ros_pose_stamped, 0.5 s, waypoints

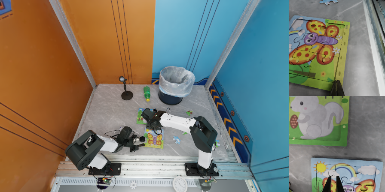R 268 -3 64, 28 7 -96, -10 -99 -10, 6. L 149 65 19, 6 -81 -58, -100 -7 0, 0. Camera -122 48 897, 64 1 -77, 1 -100 -1
right_pose: {position: {x: 0.2684, y: -0.0030, z: 0.0638}, orientation: {x: -0.988, y: 0.056, z: -0.137, w: 0.042}}
right_gripper: {position: 0.0064}
left_pose: {position: {x: 0.1489, y: 0.0647, z: 0.0188}, orientation: {x: 0.651, y: -0.607, z: 0.336, w: 0.310}}
left_gripper: {position: 0.0000}

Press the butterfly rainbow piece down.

right_pose: {position: {x: 0.2440, y: -0.0595, z: 0.0515}, orientation: {x: -0.978, y: 0.052, z: -0.203, w: -0.008}}
right_gripper: {position: 0.0080}
left_pose: {position: {x: 0.1424, y: 0.0723, z: 0.0074}, orientation: {x: 0.668, y: -0.602, z: 0.312, w: 0.306}}
